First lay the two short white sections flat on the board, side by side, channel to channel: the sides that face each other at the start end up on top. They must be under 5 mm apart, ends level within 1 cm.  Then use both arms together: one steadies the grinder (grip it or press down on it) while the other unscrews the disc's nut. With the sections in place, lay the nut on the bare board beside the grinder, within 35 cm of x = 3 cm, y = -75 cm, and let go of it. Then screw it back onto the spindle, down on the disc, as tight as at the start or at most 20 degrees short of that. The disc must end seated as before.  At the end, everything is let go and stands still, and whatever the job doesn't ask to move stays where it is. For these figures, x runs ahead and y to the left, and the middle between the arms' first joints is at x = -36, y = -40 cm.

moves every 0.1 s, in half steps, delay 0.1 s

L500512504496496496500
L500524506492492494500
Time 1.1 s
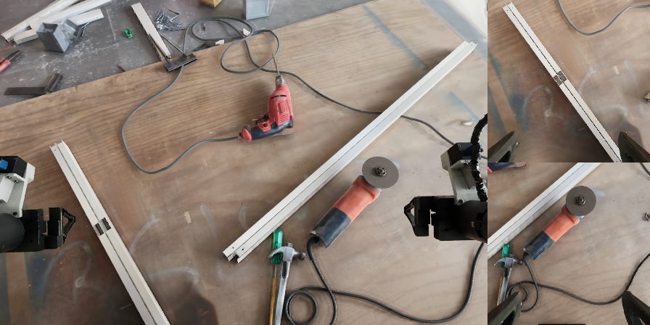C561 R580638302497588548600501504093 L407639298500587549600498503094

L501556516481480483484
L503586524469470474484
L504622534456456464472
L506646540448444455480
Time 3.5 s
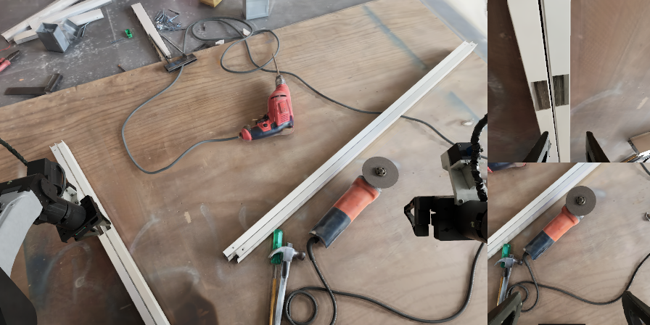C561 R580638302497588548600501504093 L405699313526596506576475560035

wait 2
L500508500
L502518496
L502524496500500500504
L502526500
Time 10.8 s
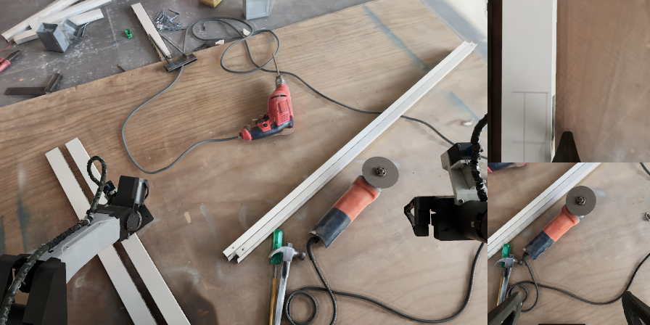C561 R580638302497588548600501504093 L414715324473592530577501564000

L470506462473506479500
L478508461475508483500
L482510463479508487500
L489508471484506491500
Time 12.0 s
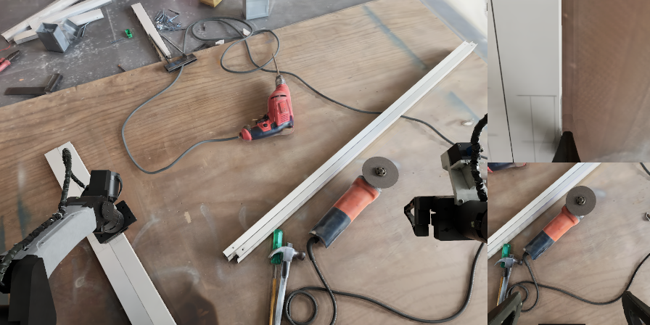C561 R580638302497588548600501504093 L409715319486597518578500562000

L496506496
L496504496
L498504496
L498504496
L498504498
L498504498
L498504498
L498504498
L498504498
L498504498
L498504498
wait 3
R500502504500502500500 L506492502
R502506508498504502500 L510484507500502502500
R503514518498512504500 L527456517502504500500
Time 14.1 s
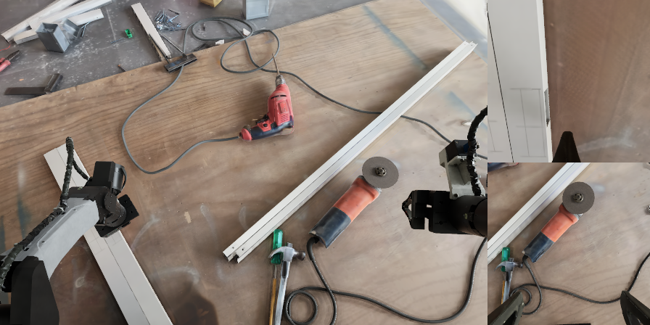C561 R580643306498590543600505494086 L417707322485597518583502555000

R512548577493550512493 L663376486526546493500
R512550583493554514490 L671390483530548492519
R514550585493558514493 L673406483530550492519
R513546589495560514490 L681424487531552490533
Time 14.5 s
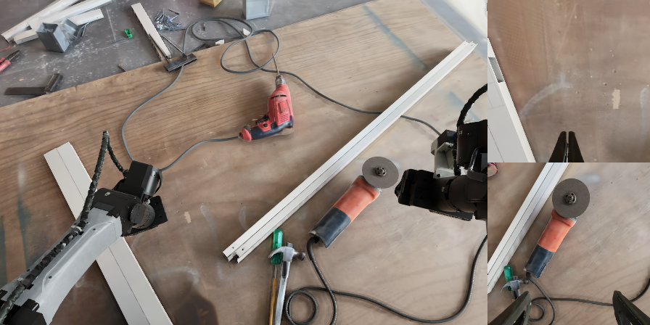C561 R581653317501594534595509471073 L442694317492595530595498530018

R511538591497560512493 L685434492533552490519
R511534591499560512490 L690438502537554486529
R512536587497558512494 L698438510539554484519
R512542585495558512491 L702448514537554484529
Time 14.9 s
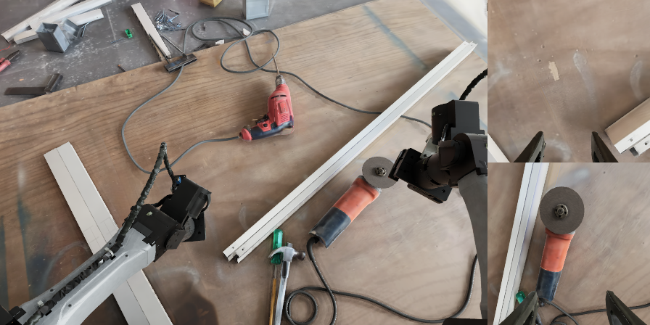C561 R583662330504596528583512446061 L469689312503592540600496502055

R512546581493558512493 L706458515535556486520
R510552575491556512490 L708466511535558486525
R508556569487554511494 L708464509535560484515
R507560556486550509493 L712466507535560482512
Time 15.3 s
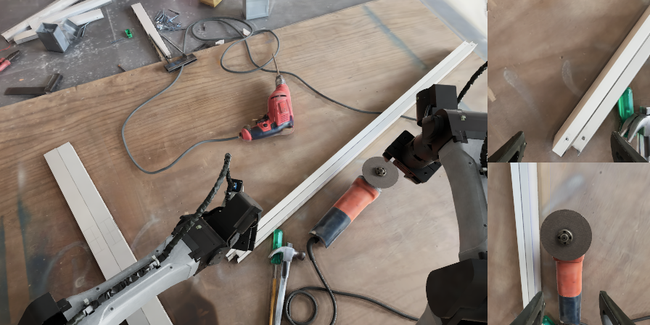C561 R584671344504597522565515426049 L497690312517587547596496473087

R506562548486544509500 L714466505535560482505
R505562524484532505500 L708474503533558482500
R503556510486522503500 L698482498531558482500
R502546500488514501500 L668482497527550481500
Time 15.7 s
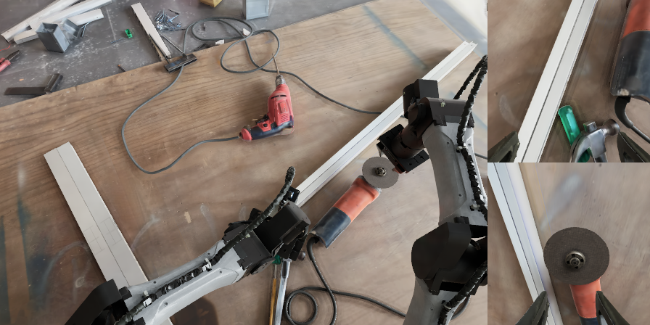C561 R585681351503599515552511415045 L524694312531581550585500447092

R502536500492508500500 L645478493523544481500
R504532498492506500500 L615468492519534481500
R504534498492504500500 L595460491515528481500
R504530500494504498500 L575456490511520481500
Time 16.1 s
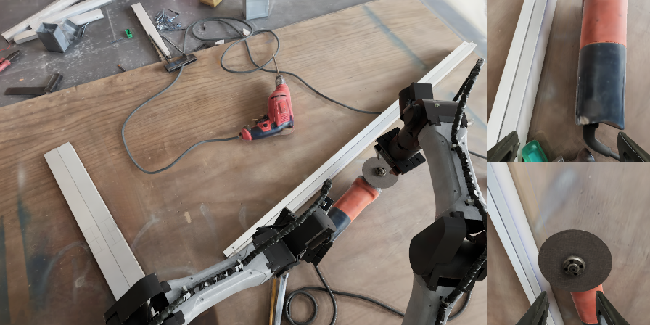C561 R585684351503599513550510414045 L537697313538578550576504436092

R502524498494502498500 L561454489509516480500
R502520498 L553456489507514480500
R504516500 L551458487505512480500
R504516498 L549460487505512482500
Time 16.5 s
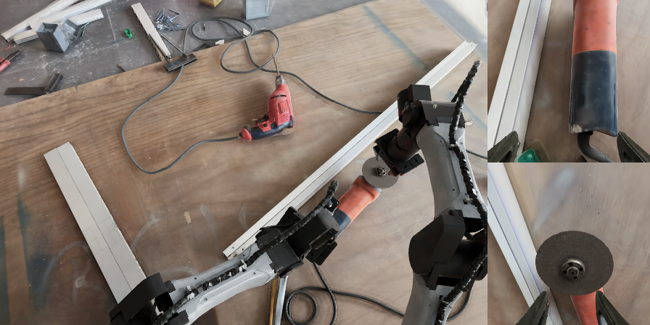C561 R585685351503599513549510414045 L539697313540577550575504434092

R504516498 L549460487505512482500
R504514498 L543464488505510484500
R502510498 L530472494503508488500
R502504498 L514484499500504492500
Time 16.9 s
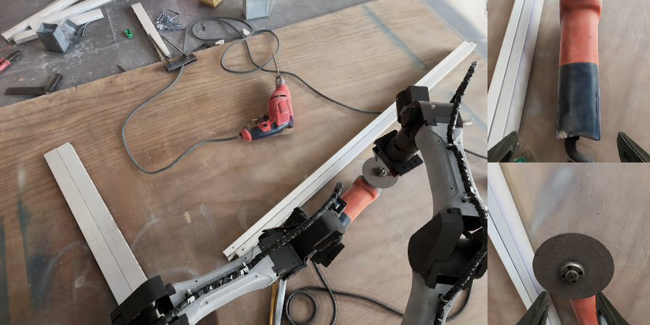C561 R586687351503599511549508413045 L544693311547573550572501431092

L504492502
L498498504
L496498502
L496500502
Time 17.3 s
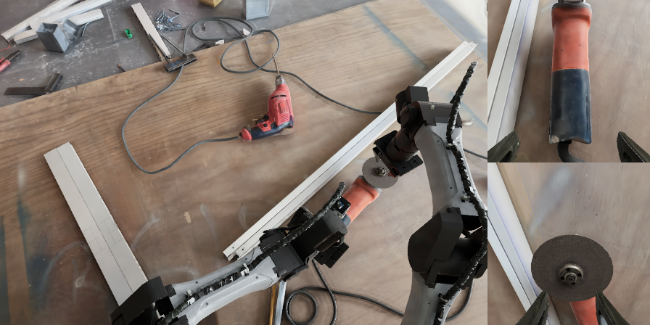C561 R586687351504599511549507413045 L546692311549572549571499430092

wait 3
R498508502498500500500 L502510504
R498518504496500500500 L508520508
R498526504494500500500 L519544515500500502494
R498530506492500500500 L531566524500502502494
R498522506494500500500 L531584526500502502493
R498512508 L527588525
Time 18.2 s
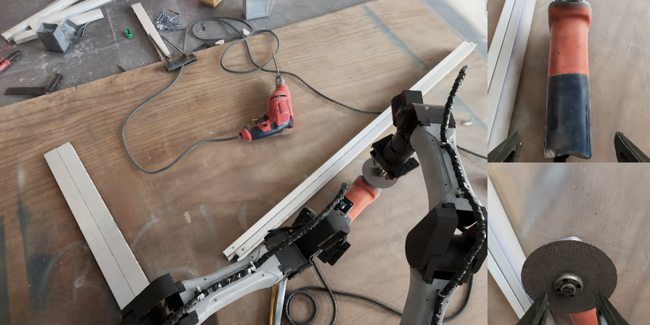C561 R586693351504600505548503413045 L549699313549572549571499429085

R500500506500500500500 L519568523
R500494506 L515542523
R500496506 L509518518502500496494
R500494506 L505504516502498496494
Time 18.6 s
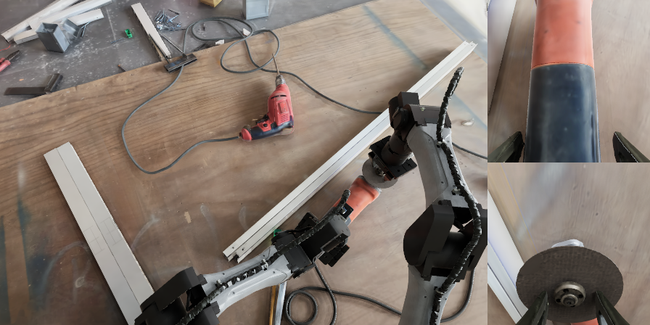C561 R586694351504600505548502413045 L552708314549573548570500429082

R500496506 L501504514
R500496506 L499506512
R500494506 L497510512
R500496506 L497512512
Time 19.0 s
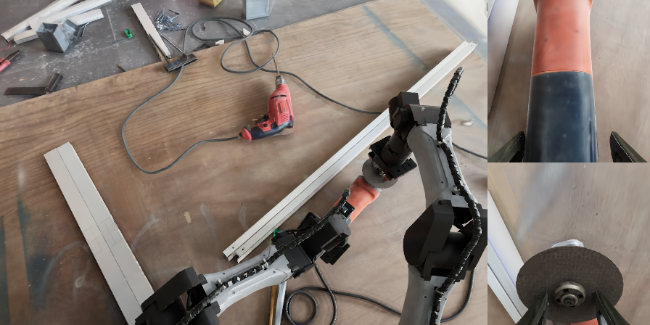C561 R586694351504600505548502413045 L552707315550572548570499429079

R500496504 L495510510500498502494
R498496502 L496510506500500502494
R498496502 L498506502
hold
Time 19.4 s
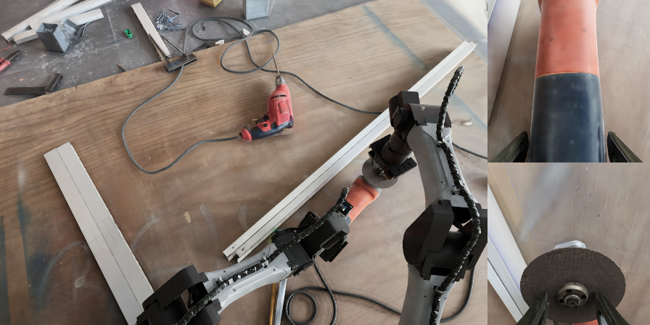C561 R586693352504600506548503413045 L552708316549572549571500429074

hold
hold
L500500500500500500494
L500500500500500500494
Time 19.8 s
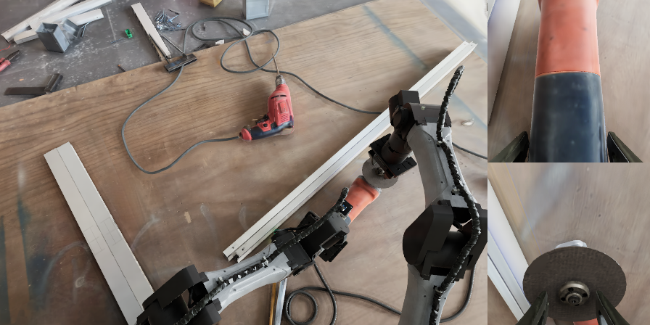C561 R586693352504600506548503413045 L552709316549572549571500429071

L500500500500500500488
L500500500500500500488
L500500500500500500488
L500500500500500500488
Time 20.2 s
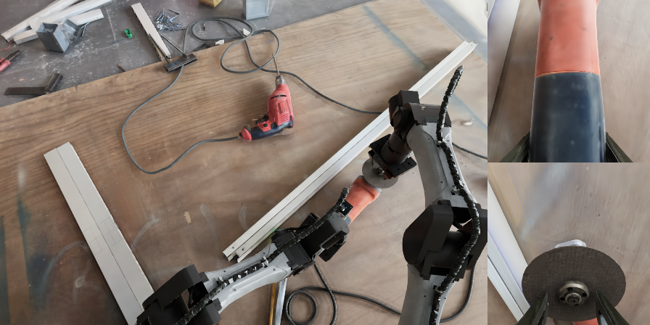C561 R586693352504600505548503413045 L552709316549572549571500429062

L500500500500500500494
L500500500500500500494
L500500500500500500494
L500500500500500500504
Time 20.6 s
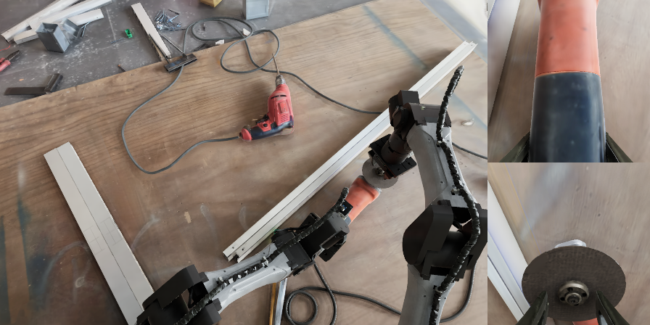C561 R586693352504600505548503413045 L552709316549572549571500429062

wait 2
R500502498498500500494
R500502496498500500494
R500502496498500500488
R500500498498500500488
R500500498498500500488
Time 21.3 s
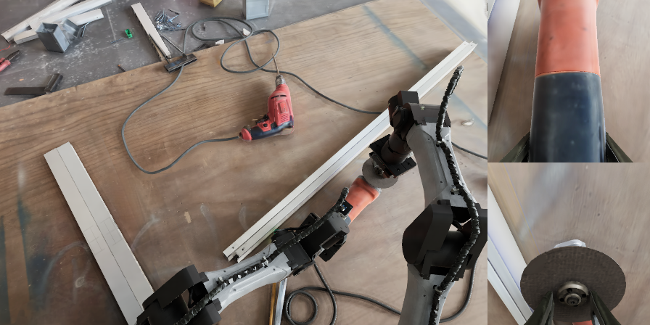C561 R586694351504600505548502413029 L552709316549572549571500429062

R500500498500500500488
R500500500500500500488
R500500500500500500488
R500500500500500500494
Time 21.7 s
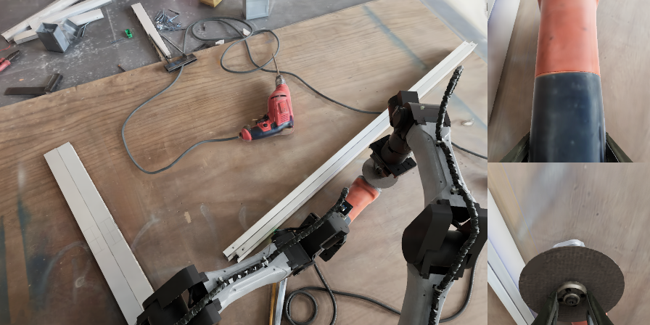C561 R586694351504600504548502413027 L552709316549572549571500429062

R500500500500500500494
R500498500500484500494
R500498500498468498504
R500496500496430496500
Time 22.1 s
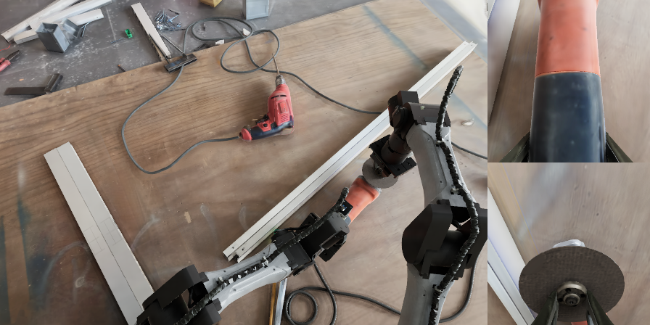C561 R586694351504600504552501414027 L552709316549572549571500429062

R500496500496396494500
R500494500494364492500
R498494500492344492500
R498494500492332492500
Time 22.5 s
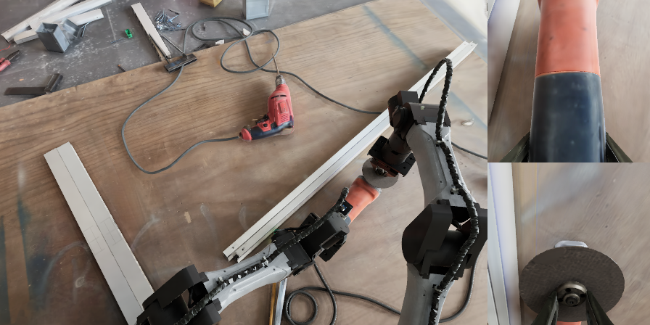C561 R586694351505600504588498452027 L552709316549572549571500429062

R498494500492326492500
R498492502492332492500
R498492502492338492500
R496490502494366494500
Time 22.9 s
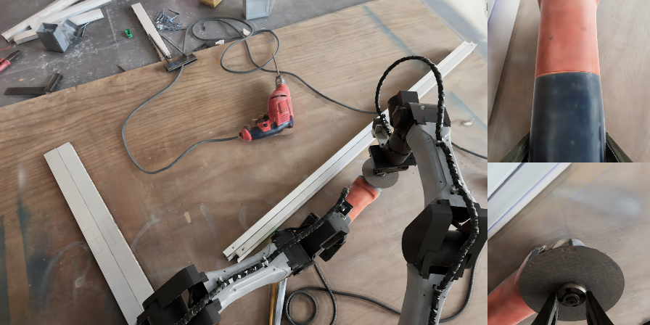C561 R586693350506600503596493528028 L552709316549572549571500429062

R496492502496390496500
R496490500496428498500
R496486500498456500500
R496482500500476502500
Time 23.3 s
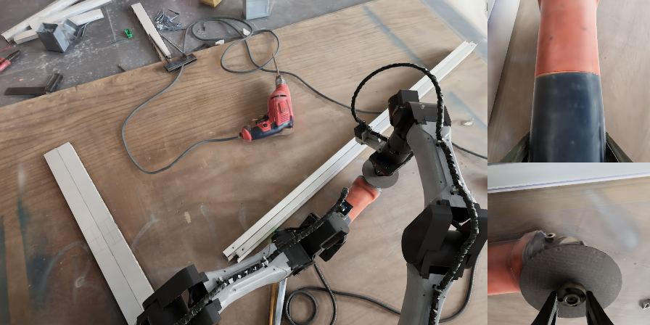C561 R586692350507600504576492564028 L552709316549572549571500429062

R496478500500486502500
R496478498500490502500
R494478496498492504500
R494484494498494504500
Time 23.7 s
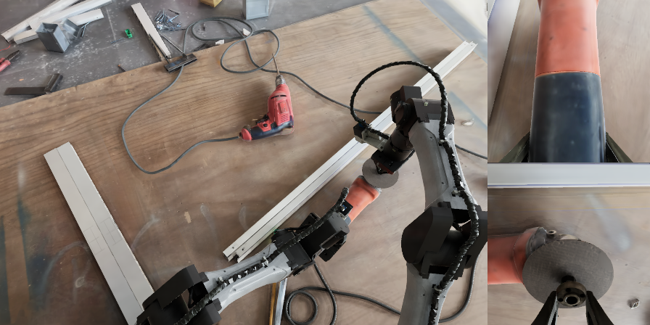C561 R587689350507600506573491568028 L552709316549572549571500429062

R494490494498496504500
R494496494496496504500
R494498496498496504500
R494498498
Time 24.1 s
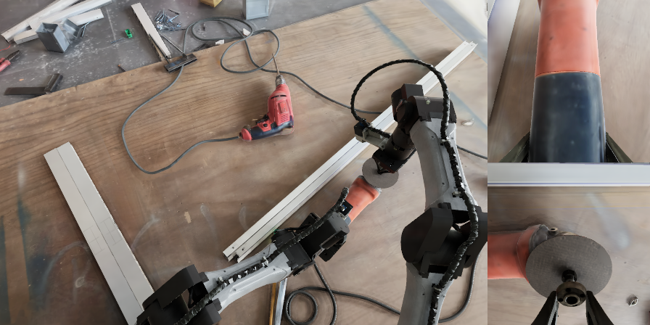C561 R587688350507600505573491568028 L552709316549572549571500429062

R494498498
R494498498
R494498498
R496498498
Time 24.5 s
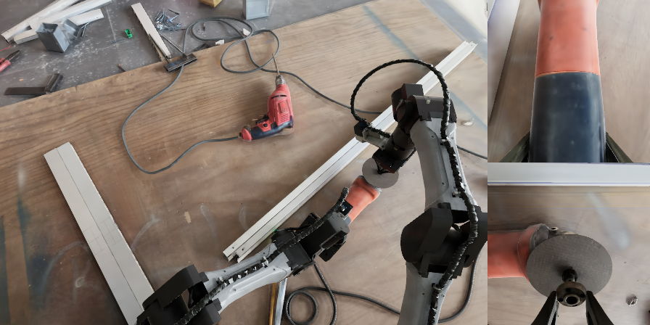C561 R586688349507600504572492569028 L552709316549572549571500429062

R496498500
hold
hold
hold
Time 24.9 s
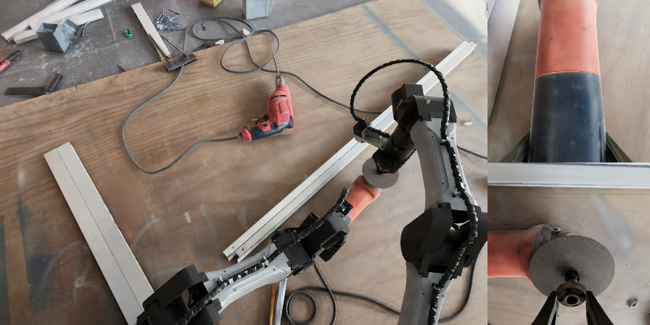C561 R586688349506600504572493569028 L552709316549572549571500429062

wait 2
R512498495500514500500
R523498489500526500500
R551496477500560504500
R576494462500590506500
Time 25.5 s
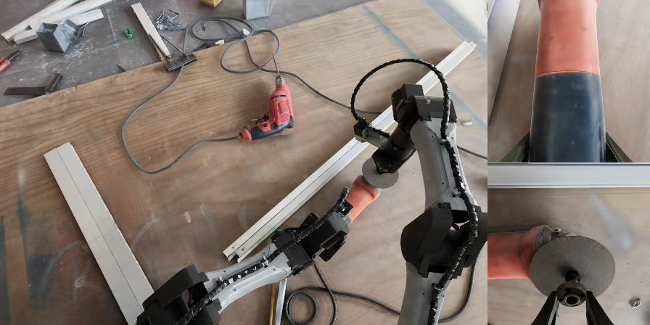C561 R587689349505600503577494564028 L552709316549572549571500429062

R603486453502618506500
R611474450506632504500
R606482455508626502500
R598502457510618503500
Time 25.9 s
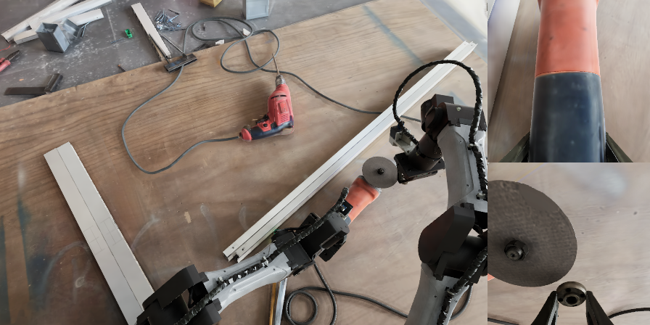C561 R601691342503600497598498519028 L552709316549572549571500429062

R588534464508598500500
R580558470508582500500
R559572491512556497500
R542580504514538495500
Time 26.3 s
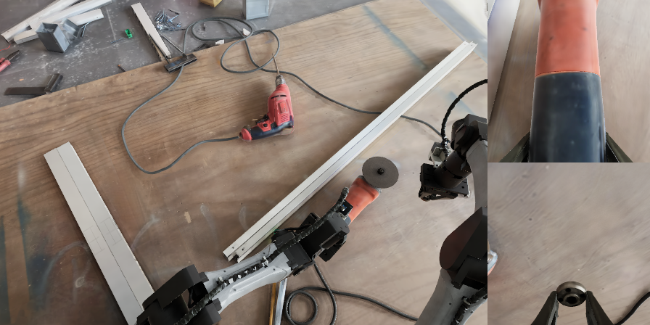C561 R614700333498600493596500472028 L552709316549572549571500429062

R525568517516522493500
R519556525516514493500
R517540527514508493500
R513536521510506495500
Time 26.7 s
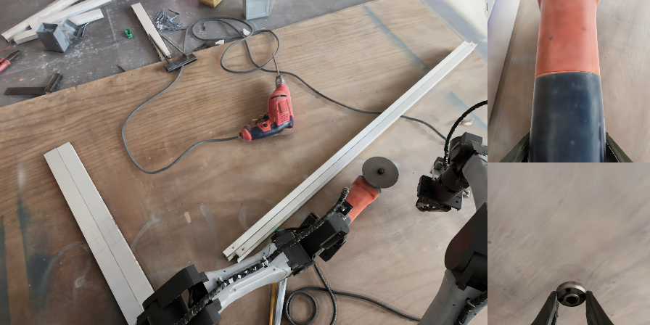C561 R617712333499600497592500462028 L552709316549572549571500429062

R511532513506506494500
R508534504502506496500
R506532500
R506530498
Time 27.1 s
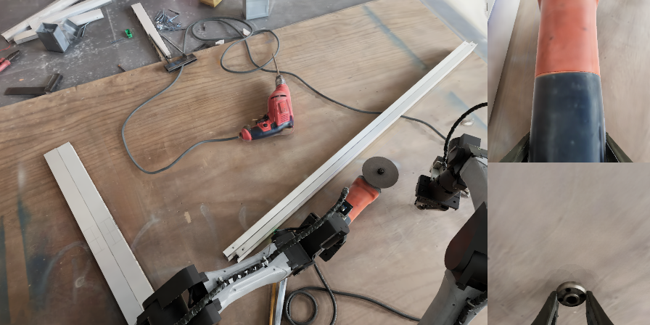C561 R618714335500600500592500461028 L552709316549572549571500429062

R506524496500504498517
R504520496498504498517
R504518496498504498512
R504516496
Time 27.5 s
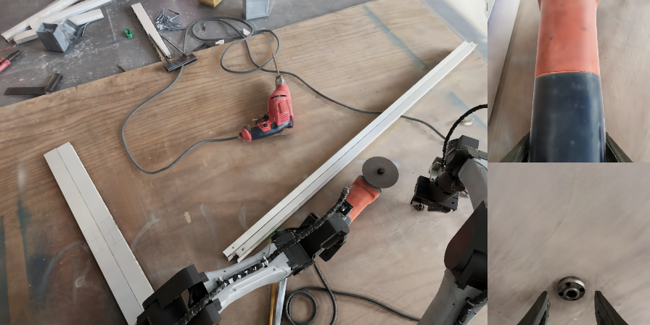C561 R618715335500600500592500461044 L552709316549572549571500429062

R506516496
R504514494
R502504494
R502492496
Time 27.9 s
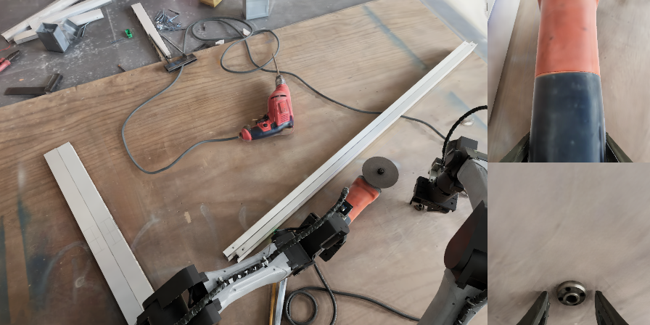C561 R618717335500600500592500460044 L552709316549572549571500429062

R502476498
R502462498
R504456500
R504452504
